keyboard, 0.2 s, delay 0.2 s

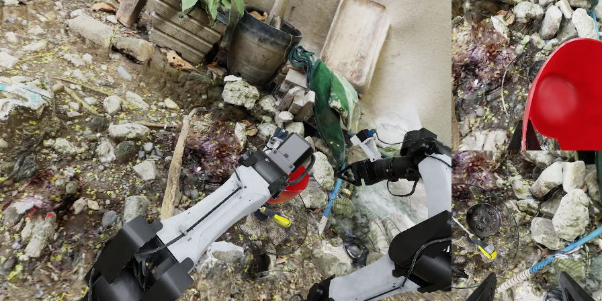R 567 482 486, -23 87 45, 89 -1 46, 70. L 270 488 410, 31 70 64, 93 -10 -35, 4. Camera 725, 25 70 67, 94 -34 0

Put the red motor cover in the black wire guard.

L> d18 f11 s5 k1 e1 x4
